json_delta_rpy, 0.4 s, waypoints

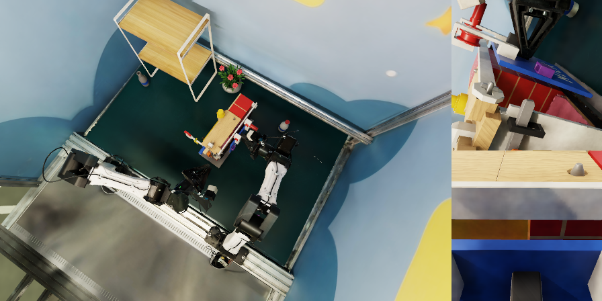R 429 -121 145, 5 96 -26, 100 -6 0, 12. L 233 -66 182, 95 -22 -21, -29 -41 -87, 17. Camera 183 -180 1007, 18 11 -98, 53 -84 1

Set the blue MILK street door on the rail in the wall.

{"right": {"position": {"x": 2.7, "y": 6.1, "z": -1.7}, "rotation": {"roll": -0.5, "pitch": -0.1, "yaw": -0.1}, "grip": 0.00}, "left": {"position": {"x": 0.0, "y": 0.1, "z": 0.1}, "grip": 0.18}}
